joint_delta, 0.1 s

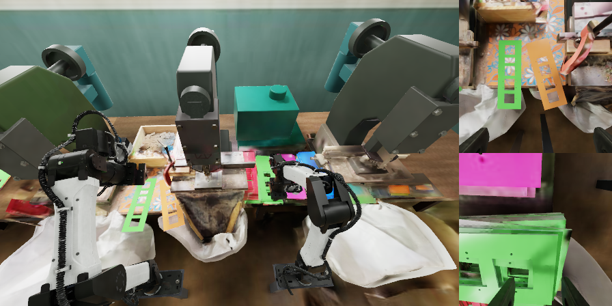R joints 7 107 66 -47 0 99, 330 -240 63, 5 0 -100, -100 3 -5, 43. L joints 12 76 98 -84 6 11, 271 323 357, 48 0 -88, -1 -100 0, 94. Camera -88 8 873, 66 -4 -75, -5 -100 0

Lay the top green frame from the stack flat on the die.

R499522515484498504499
